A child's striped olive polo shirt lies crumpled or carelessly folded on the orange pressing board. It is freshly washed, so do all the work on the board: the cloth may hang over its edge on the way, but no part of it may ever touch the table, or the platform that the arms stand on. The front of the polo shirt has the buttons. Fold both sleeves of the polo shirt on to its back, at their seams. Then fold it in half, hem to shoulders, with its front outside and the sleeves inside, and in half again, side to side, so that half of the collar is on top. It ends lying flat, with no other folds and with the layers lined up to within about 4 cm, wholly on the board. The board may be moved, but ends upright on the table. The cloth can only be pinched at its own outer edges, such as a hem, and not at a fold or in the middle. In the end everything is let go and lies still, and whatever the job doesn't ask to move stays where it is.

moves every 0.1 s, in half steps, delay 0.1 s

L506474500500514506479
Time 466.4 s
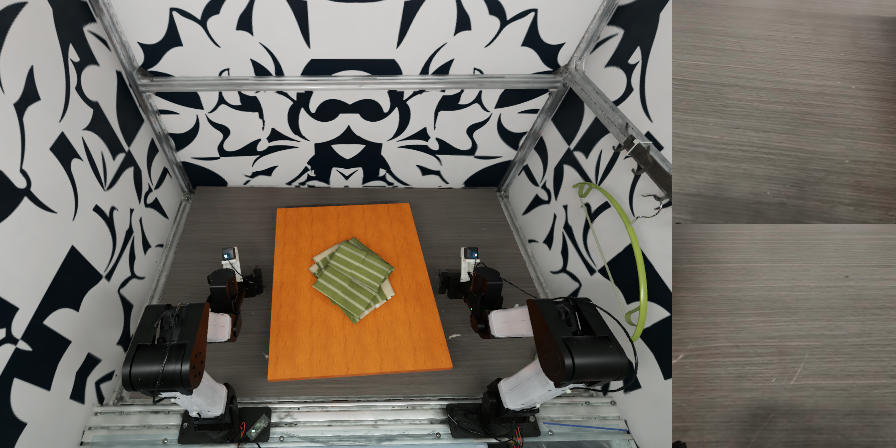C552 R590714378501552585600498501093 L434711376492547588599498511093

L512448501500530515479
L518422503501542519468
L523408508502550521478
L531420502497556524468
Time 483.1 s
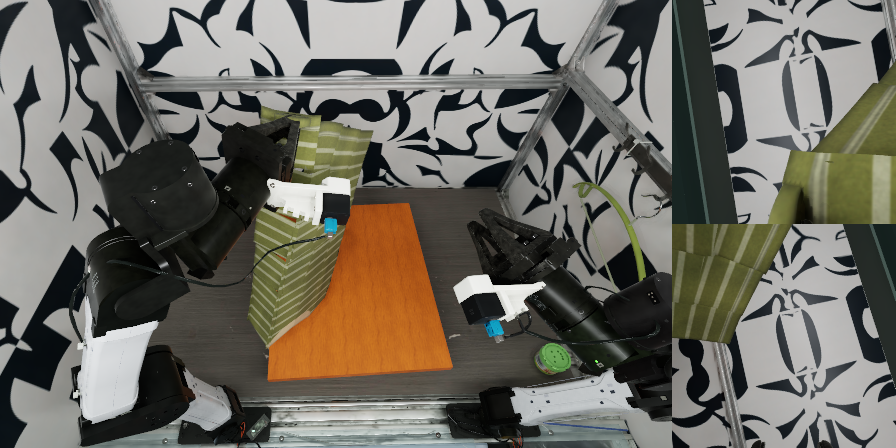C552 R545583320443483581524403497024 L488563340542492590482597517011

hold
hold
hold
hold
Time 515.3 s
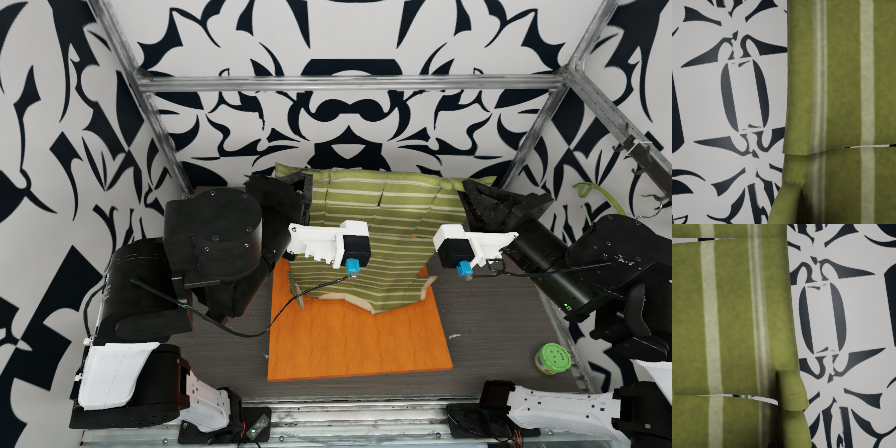C552 R545587339450501587511401507012 L491579334535515592482598491011

R480514528490482506490 L494518538490498497490
R481508522492484506490 L495512532493500496490
R487500511496486507490 L498508520
R491498510498490508490 L501506519
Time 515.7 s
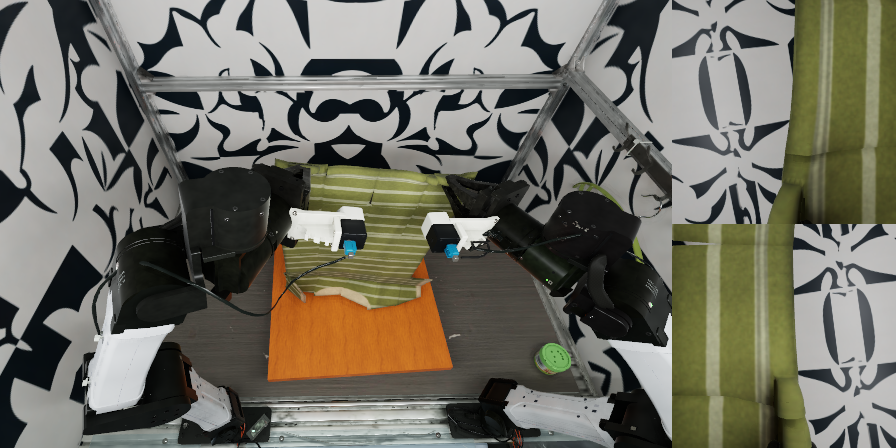C552 R542591345446506584510401513012 L490582339534519592483598486011

R490498512498492506490 L501506519
R491498516498494506490 L496500522
R492500521498496506490 L490490520502496492490
R495498519498496506490 L487484517503496490490
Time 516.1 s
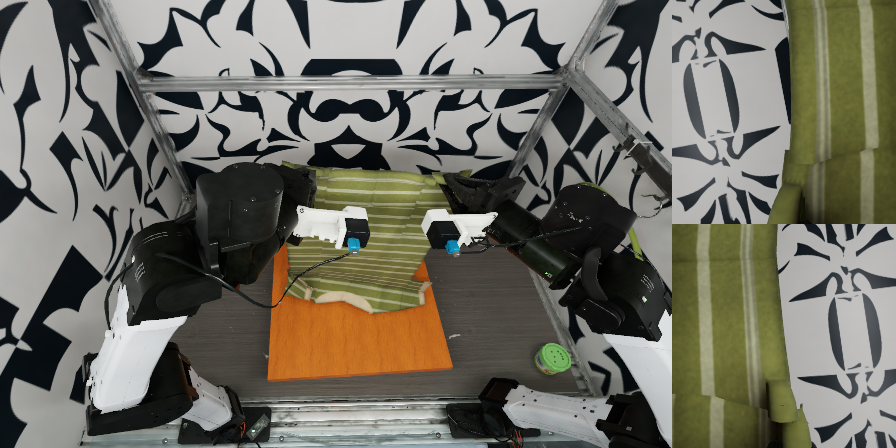C552 R542592347444508583509402515012 L492586342535523591480597483011

R495496517500496506490 L487484517505496491490
R494494513500496506490 L490484514504496493490
R495492509502496507490 L491482510504496493490
R496490507502498507490 L490482506504496493490
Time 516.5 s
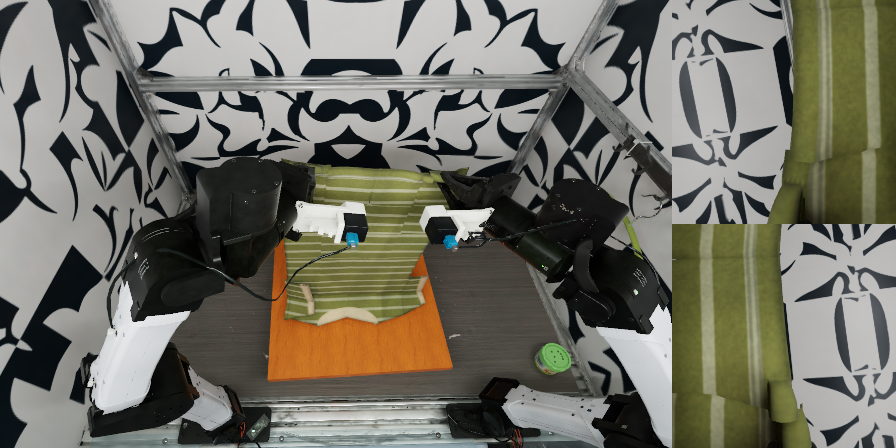C552 R542593348443509582509402517012 L491586344535523591481597483011

R496488505502498507490 L490482507504496493490
R496488505502498507490 L490486507504494495490
R496488505502500507490 L488486507504494495490
R498490506502500507490 L490486506504496495490
